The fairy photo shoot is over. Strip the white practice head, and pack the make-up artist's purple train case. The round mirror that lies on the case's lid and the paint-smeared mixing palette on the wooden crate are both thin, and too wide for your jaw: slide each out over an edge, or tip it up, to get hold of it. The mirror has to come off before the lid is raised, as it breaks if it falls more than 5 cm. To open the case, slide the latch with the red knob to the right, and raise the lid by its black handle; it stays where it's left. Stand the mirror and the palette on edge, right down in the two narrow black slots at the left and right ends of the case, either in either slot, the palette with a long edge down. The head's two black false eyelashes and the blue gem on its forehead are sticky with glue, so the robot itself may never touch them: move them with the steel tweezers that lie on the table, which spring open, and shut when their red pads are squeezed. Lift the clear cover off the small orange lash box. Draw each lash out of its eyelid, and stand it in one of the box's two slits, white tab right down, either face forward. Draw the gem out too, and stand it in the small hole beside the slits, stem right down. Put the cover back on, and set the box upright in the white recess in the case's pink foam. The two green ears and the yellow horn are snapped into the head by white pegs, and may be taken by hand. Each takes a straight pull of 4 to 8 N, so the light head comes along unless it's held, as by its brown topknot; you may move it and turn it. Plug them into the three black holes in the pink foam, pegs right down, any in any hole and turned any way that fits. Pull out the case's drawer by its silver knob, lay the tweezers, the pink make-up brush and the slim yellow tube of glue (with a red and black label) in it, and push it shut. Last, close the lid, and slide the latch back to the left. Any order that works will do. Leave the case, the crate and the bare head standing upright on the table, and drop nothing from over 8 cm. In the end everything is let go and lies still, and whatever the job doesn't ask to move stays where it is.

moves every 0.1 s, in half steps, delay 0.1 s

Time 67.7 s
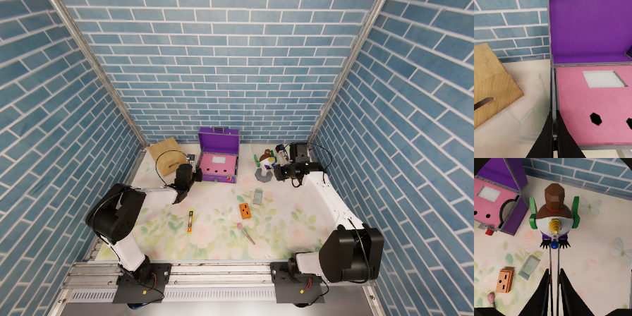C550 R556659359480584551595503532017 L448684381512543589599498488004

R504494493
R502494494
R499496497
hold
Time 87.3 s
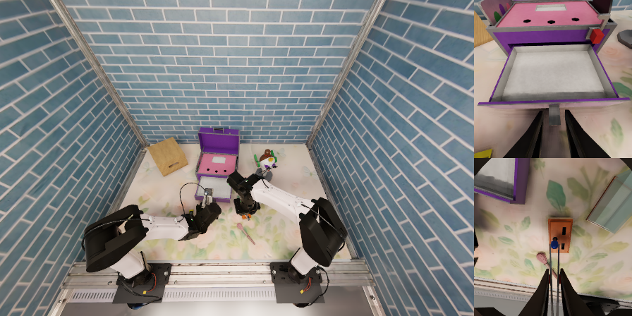C550 R518685318496600495598505521017 L471698336512558581599497488031

R499506497
R499506497
R499506497
R499504497
hold
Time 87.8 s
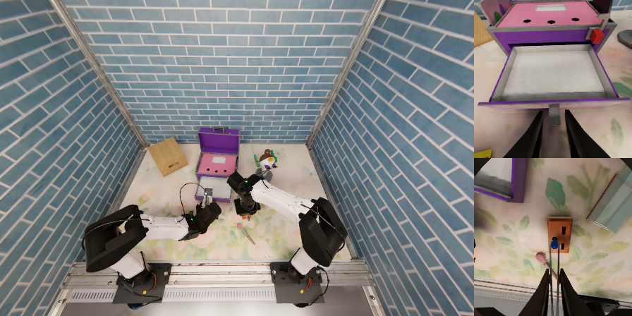C550 R518685318497600495598505521017 L471698336512558581599497488031

hold
R501508498497500498500
R501510498495500497500
R501514498495500497500
R501512498495500497500
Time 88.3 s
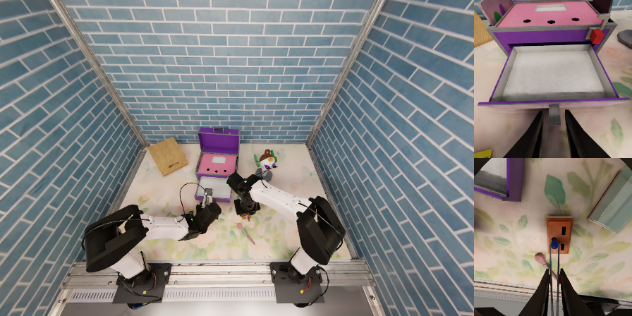C550 R518687318498600493598503521017 L471698336512558581599497488031

R500506500
hold
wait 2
R500502500498500499504
hold
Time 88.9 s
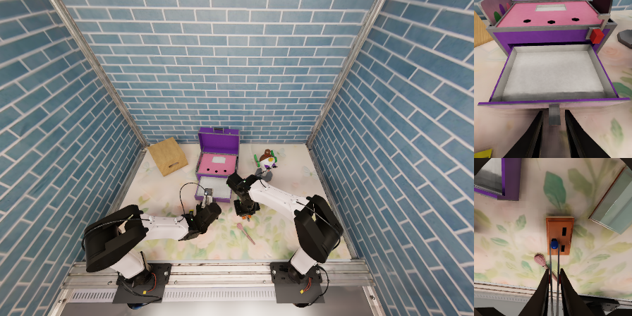C550 R518688318499600492598503521017 L471698336512558581599497488031

hold
R499494502
R498492503
R499492502
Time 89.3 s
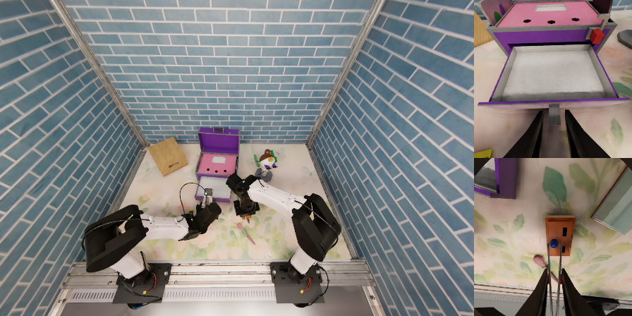C550 R518689318499600491598503521021 L471698336512558581599497488031

R499492502
R499494502
R499494502
R499494502
R500494500
R500496500
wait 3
R500490500
R500482500
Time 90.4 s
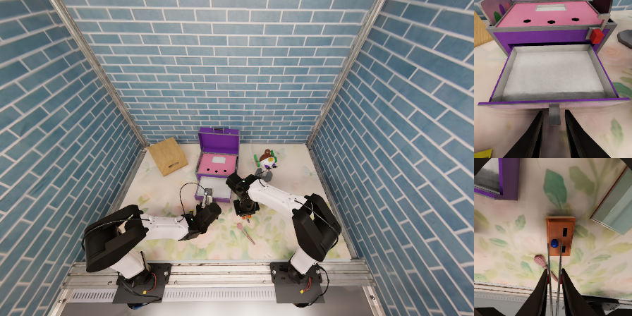C550 R518688318499600491598503521021 L471698336512558581599497488031

R500476500
R500474500
R501482498
R502492497
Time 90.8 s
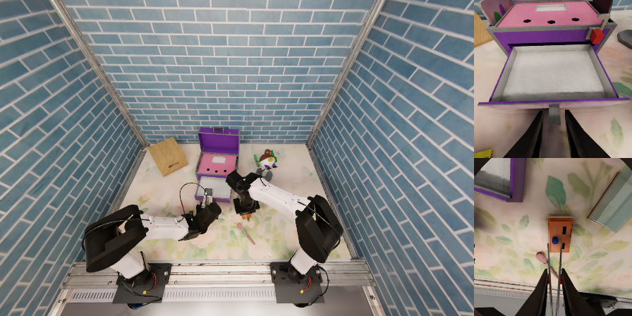C550 R517685318498600492598503521021 L471698336512558581599497488031

R503498495
R502500497
hold
hold
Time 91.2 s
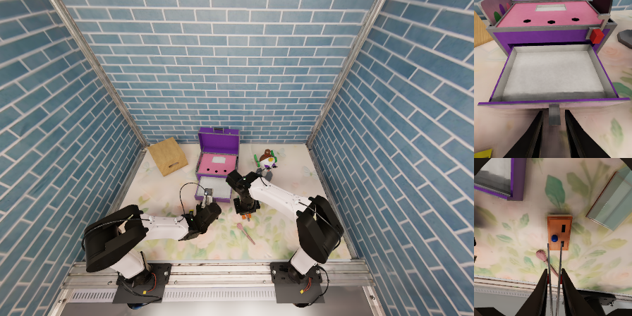C550 R518684318499600492598503521021 L471698336512558581599497488031

hold
R502478501502504501500 L500472493
R502456504502506504500 L498444484
R515438517507520514500 L505422484501504498500
R529430528511536524500 L511416490498506499500
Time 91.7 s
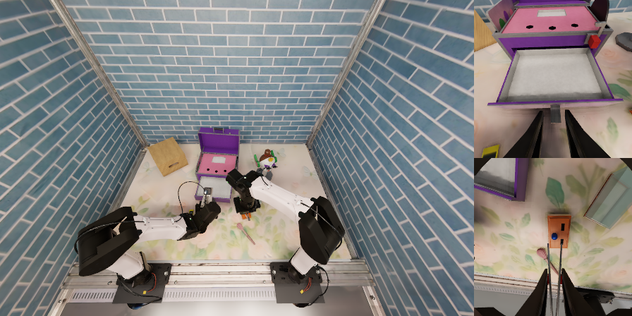C550 R518681319497600493598504520021 L470693336512558581599497487031

R548438543515554536500 L531432508493516500500
R555448552518566545500 L548448526487528499500
R557466556520570554500 L574454543486542496500
R550478563522570557500 L587456556487550491500
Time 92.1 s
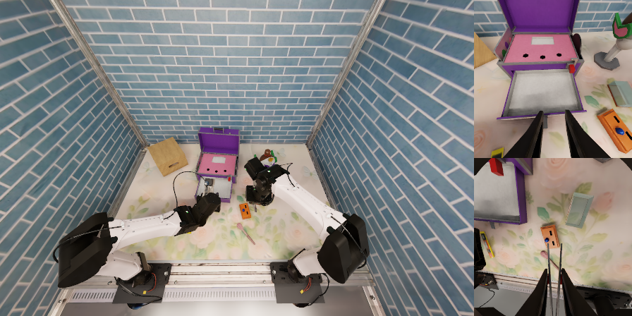C550 R527670324479598506598521494021 L476678340521556580598491481031

R542482575527566561500 L607462560491560492509
R539478587533564564500 L615470558494566491509
R542474594540562567500 L621472557499570490506
R545468600545562567500 L625466557507572485500
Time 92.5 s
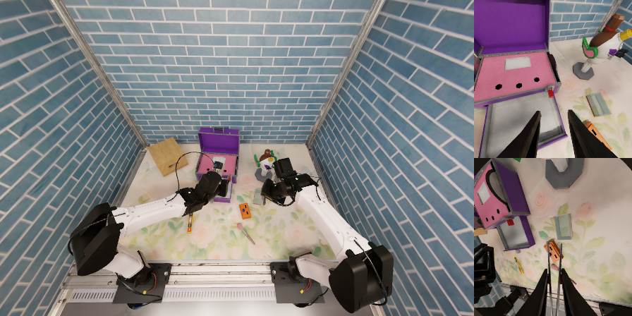C550 R538668330461587530580548463021 L489669353542556572590484460040

R547464604551556569500 L627460558514574483500
R551458609556554567500 L630454560522574481500
R550462606557546563500 L630452560530574479500
R550460604560540558500 L630452560536574478500
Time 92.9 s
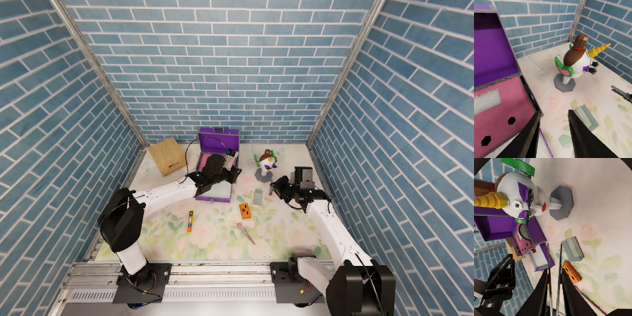C550 R549670342454564562541577452021 L508663368568547557570482431040

R547458597561532549500 L622458555540572478500
R547462593560528544500 L615462551542568479500
R535466575553520532500 L601468539540562483500
R522464557547514523500 L592474531537556483500
